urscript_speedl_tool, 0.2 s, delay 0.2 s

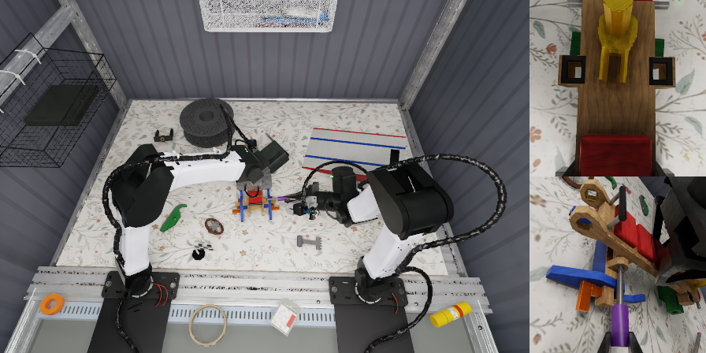R 63 770 442, -89 35 28, -5 -70 71, 12. L -43 762 505, -3 87 49, 100 0 7, 48. Camera 818, -1 83 56, 100 1 0

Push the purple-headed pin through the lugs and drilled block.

speedl(in_tool([0.013, 0.001, 0.019, 0.00, 0.00, 0.00]), a=5) # right
rq_move(230) # right
speedl(in_tool([0.011, 0.002, 0.005, -0.02, -0.02, 0.10]), a=5) # left
rq_move(242) # left
